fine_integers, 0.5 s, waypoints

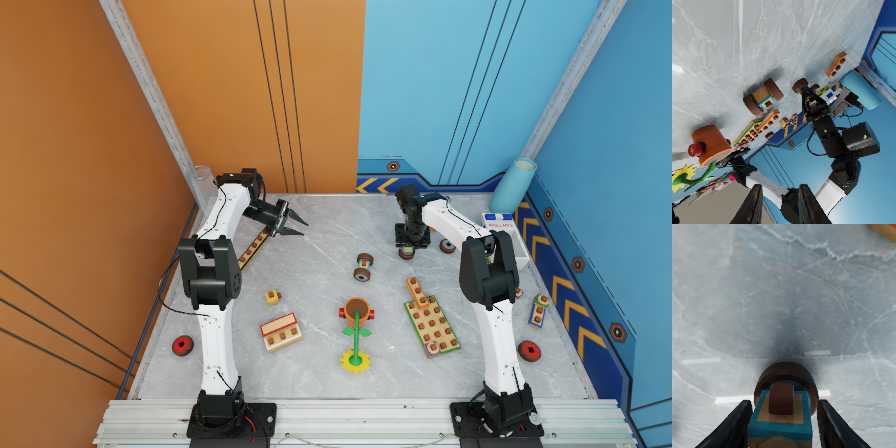R 479 -168 41, 20 -2 -98, -7 -100 1, 47. L 441 158 178, 1 -82 -58, 72 -40 57, 26. Camera -135 58 871, 65 1 -76, 0 -100 -1
47889,-16762,4135,31101,-1102,3188,4667,44058,15820,17822,20460,8710,-4400,2647

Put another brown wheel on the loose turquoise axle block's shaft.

46947,-16765,8303,31108,-1099,3011,4760,44073,15828,17838,20463,8707,-4380,2684
